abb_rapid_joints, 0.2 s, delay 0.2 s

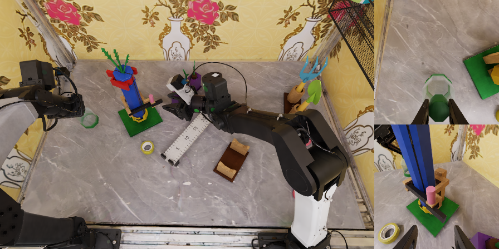R joints 31 120 74 23 -39 -14, 420 74 148, 29 91 -30, 95 -30 0, 44. L joints 10 91 70 -40 2 3, 386 372 155, 49 6 -87, 12 -99 0, 24. Camera 10 -9 726, 49 3 -87, 2 -100 -2
T_ROB_R: MoveAbsJ [30.9,119.8,74.3,22.8,-38.9,-14.4], vmax, fine, tool0;
T_ROB_R: g_MoveTo 44.4;
T_ROB_L: MoveAbsJ [10.3,90.6,70.1,-40.1,2.2,3.2], vmax, fine, tool0;
T_ROB_L: g_MoveTo 23.9;

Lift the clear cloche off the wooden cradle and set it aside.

T_ROB_R: MoveAbsJ [31.5,120.4,73.4,31.4,-40.3,-9.9], vmax, fine, tool0;
T_ROB_R: g_MoveTo 45.2;
T_ROB_L: MoveAbsJ [14.3,99.3,74.6,-31.5,-0.3,2.1], vmax, fine, tool0;
T_ROB_L: g_MoveTo 20.6;
